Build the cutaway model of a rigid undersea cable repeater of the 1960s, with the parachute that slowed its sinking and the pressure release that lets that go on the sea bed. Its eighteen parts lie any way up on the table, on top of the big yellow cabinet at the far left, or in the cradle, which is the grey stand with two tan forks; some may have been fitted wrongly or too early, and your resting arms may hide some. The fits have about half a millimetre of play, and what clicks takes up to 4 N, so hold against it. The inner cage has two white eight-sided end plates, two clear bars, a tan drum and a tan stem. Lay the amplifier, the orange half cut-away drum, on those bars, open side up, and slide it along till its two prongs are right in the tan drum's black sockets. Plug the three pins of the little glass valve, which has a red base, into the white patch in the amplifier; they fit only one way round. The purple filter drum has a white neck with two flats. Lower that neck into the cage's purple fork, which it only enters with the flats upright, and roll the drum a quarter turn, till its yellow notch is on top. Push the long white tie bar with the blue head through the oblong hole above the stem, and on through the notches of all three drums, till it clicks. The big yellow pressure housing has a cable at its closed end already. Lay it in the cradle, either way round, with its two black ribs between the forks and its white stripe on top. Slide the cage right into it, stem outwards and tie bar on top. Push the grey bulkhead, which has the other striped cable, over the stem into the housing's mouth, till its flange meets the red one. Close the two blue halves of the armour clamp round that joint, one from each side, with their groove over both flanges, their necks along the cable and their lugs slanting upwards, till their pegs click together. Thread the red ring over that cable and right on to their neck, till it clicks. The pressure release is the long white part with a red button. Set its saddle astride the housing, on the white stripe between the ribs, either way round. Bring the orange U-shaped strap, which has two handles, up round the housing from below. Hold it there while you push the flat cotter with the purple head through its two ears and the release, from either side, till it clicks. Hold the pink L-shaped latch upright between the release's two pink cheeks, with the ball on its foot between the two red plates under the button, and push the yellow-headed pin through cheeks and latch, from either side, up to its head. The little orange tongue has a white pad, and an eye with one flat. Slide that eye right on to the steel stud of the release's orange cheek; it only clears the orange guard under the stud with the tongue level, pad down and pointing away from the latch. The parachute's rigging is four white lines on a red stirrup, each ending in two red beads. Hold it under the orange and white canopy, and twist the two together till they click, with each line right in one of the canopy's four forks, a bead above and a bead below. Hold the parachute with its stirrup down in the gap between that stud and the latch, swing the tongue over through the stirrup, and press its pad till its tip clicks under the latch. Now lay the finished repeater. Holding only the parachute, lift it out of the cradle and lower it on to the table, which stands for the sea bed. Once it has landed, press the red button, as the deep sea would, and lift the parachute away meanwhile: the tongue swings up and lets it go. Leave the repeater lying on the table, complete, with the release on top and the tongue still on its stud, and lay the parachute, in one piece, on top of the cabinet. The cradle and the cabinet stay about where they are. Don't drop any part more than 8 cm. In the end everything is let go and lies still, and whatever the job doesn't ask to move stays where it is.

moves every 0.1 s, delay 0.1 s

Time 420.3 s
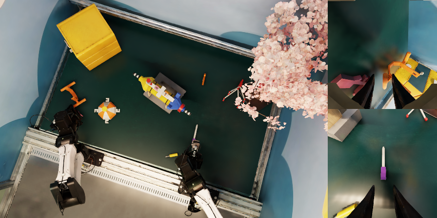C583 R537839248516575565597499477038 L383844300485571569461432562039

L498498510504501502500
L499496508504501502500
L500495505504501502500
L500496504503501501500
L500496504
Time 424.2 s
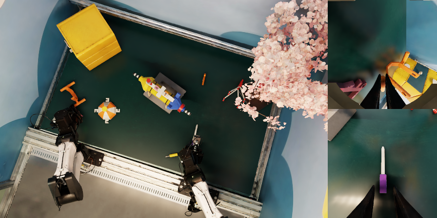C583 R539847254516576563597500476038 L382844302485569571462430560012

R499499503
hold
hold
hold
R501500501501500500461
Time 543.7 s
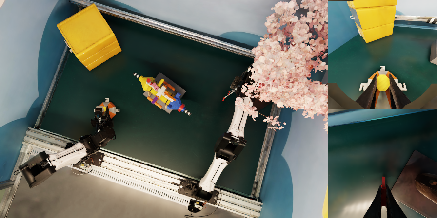C583 R601841331519591538589501454009 L426834299498539592600504500026

R473472469498503507491 L510452501501501498490
R472470471499503508491 L507455500
R473473472499504510491 L512462500499503502490
R474479472499505511491 L518468500498506503490
R473487467497507514491 L526465502498508502490
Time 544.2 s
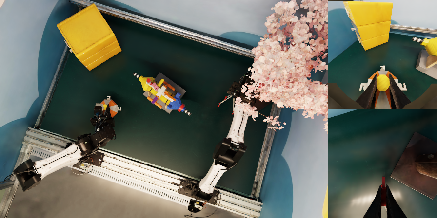C583 R596838323513593534586506450009 L430819300502538592600499498026

R472490463496508515491 L532462503498510500490
R472488464496508515491 L537461503498511499490
R471486464497508515491 L539460502498512499490
R480484475498506511491 L529471500499510499490
R480485473498507511491 L528471499499510499490
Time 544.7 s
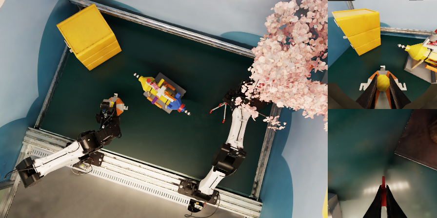C583 R585838310498596527579518441009 L441806302509542590599502489026

R480487471497508511491 L530470499499511499490
R476489462495509513491 L537462499499513499490
R482487472497506510491 L530467500500510497490
R481486472497507510491 L530467498500511497490
R479487469496508511491 L531468497499511498490
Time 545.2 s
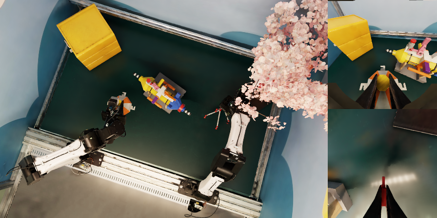C583 R578838301488597523570525433009 L451797302518544588598501479026

R474489462494509513491 L538461496499513498490
R481488470496507510491 L530467497500511497490
R480488470496507511491 L529467495500511498490
R479489468495508512491 L530468494500512499490
R474490462493509513491 L538461493500514498490
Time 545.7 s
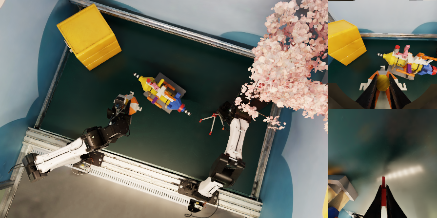C583 R572837292479596520560529426009 L461789301527547584595501469026

R480489471495507510491 L529467494500511497490
R478488470495507510491 L529467492500512497490
R477489467494508511491 L531468491500513498490
R473490461493509513491 L539463489500515498490
R472489459492510514491 L544463487500517497490
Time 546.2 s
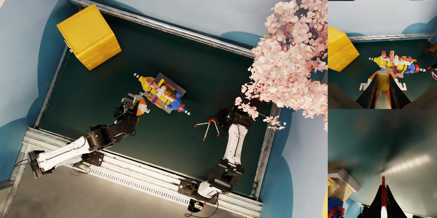C583 R565837283469594516549530418009 L472779300537548579591500458026

R472489460491510514491 L545466485500518496490
R471489460490510515491 L546470484500518497490
R470490460490511515491 L548475482500519497490
R470490459490511515491 L550478480500519496490
R470489458489511515491 L549480479500520496490
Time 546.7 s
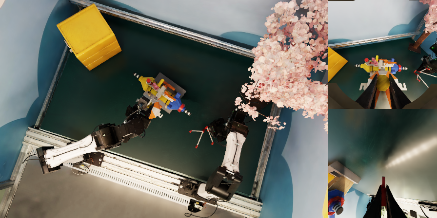C583 R557836272458590512536529411009 L486772296549550571583498444026

R470489460489511514491 L550483478501520495490
R470489460489511514491 L550484477501520494490
R469490460488511515491 L551485476502520493490
R470490461488511515491 L553484475502520492490
R471490461488511515491 L553481475502520490490
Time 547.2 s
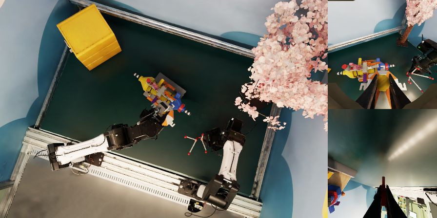C583 R547835259446584509518522404009 L504774288562554557569498427026

R471490462487511515491 L553480474503520489490
R473488469487511515491 L552480472503520488490
R475487477487510515491 L552480471503520488490
R477487483486510515491 L552480470503520488490
R480486492486510515491 L551480469503520488490
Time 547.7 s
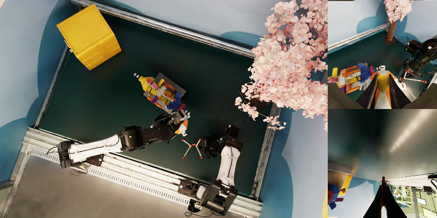C583 R540833251436577508504513401009 L520779279573554542552496415026

R482486500484510515491 L550480467503520487490
R486486506484510515491 L547479467503520487490
R488487505487508512491 L537477474503516487490
R488484506488507511491 L526473484503511488490
R488483506487506511491 L517469491503507488490
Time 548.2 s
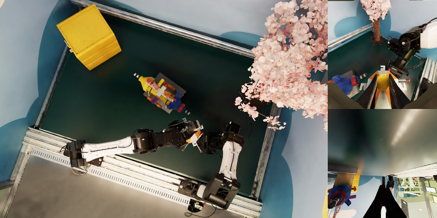C583 R538831255429570508490501400009 L533783270580553527536494407026

R489482509487505511491 L514468494503505488490
R489485503489504510491 L513469495503505489490
R488484496490503509491 L512471495502505490490
R488482491491502507491 L511472495502504490490
R489481491492501506491 L510475496502503491490
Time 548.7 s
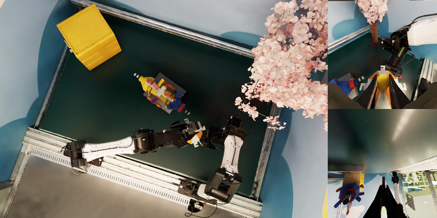C583 R537828261425566508485494401009 L535780269582550526533493406026

R490481491493500506491 L507484497502502494490
R490481490494500506491 L504492498501502496490
R490481490494499505491 L502497499
R490482489494499505491
R490484489495499505491 L499503500
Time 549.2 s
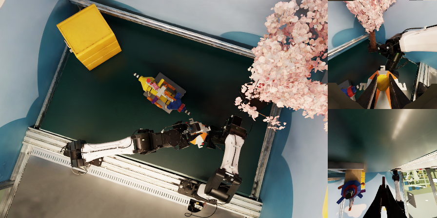C583 R537824262424565508484493402009 L537774268587543524530493405026

R490487489495499505491 L499504501
R490489489495499505491 L499504501
R490489489495499504491 L499504501
R490489490496499504491 L499504501
R490489490496499504491 L499504501
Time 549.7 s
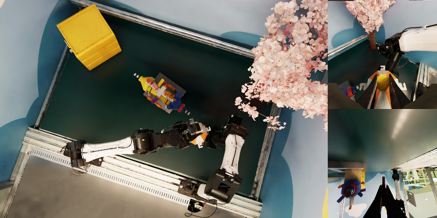C583 R537823262424564507484491402009 L538774268587543524530493405026

R492490491496500504491 L499504501
R494492493497500503491 L499504501
R497494495 L499504500
R498496497 L499504500
R499497499 L499504500
